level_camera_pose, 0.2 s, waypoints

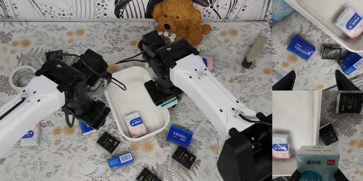R 78 691 321, 5 99 10, 90 -9 43, 44. L -134 686 252, 8 100 1, 86 -7 -50, 70. Camera 808, -1 90 44, 100 1 0
R519673330505599510590491543044 L466671313508600501586493450070

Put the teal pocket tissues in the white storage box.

R514672324511599507591487540031 L459674317522597508554495416087
